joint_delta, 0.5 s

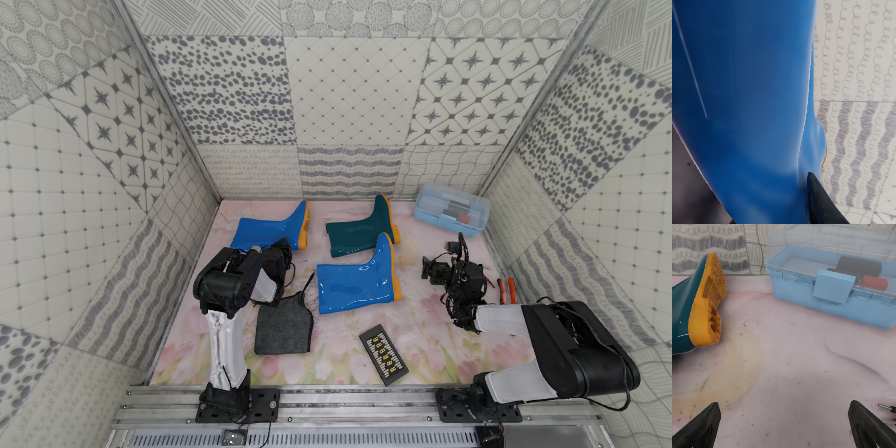R joints 5 89 21 44 6 2, 386 -289 83, 91 -3 -41, -3 -100 1, 92. L joints -11 124 41 68 -12 -88, 483 251 43, 96 2 -26, 26 -7 96, 30. Camera -43 64 801, 63 -1 -77, 0 -100 1

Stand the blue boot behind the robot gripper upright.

L488385485452504632470
